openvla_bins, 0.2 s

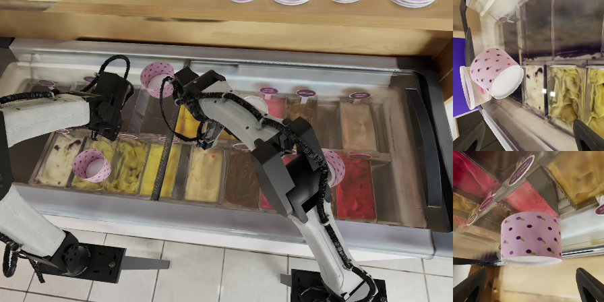R 34 -98 740, 46 -3 89, -68 -66 33, 94. L -397 -88 764, -64 -4 77, 69 41 59, 93. Camera 730, -5 -40 -91

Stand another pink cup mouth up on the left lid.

128 128 128 128 128 128 254 120 123 127 127 138 101 254
